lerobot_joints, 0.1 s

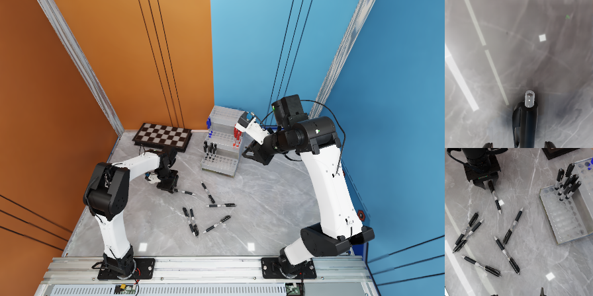R joints 19 87 125 -91 -24 -28, 264 -138 397, 36 56 -74, 83 -56 -3, 27. L joints -17 111 76 -52 6 -93, 334 185 28, -2 -10 -99, 97 -26 0, 34. Camera -126 -55 878, 65 0 -76, 0 -100 0
{"right_j1.pos": 19.1, "right_j2.pos": 87.3, "right_j3.pos": 124.8, "right_j4.pos": -91.0, "right_j5.pos": -24.4, "right_j6.pos": -28.4, "right_grip.pos": 28, "left_j1.pos": -17.1, "left_j2.pos": 111.0, "left_j3.pos": 76.0, "left_j4.pos": -51.5, "left_j5.pos": 6.2, "left_j6.pos": -92.7, "left_grip.pos": 36}

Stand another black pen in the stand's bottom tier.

{"right_j1.pos": 19.1, "right_j2.pos": 87.3, "right_j3.pos": 124.8, "right_j4.pos": -91.0, "right_j5.pos": -24.4, "right_j6.pos": -28.4, "right_grip.pos": 29, "left_j1.pos": -17.0, "left_j2.pos": 113.7, "left_j3.pos": 75.0, "left_j4.pos": -47.9, "left_j5.pos": 6.3, "left_j6.pos": -93.2, "left_grip.pos": 36}
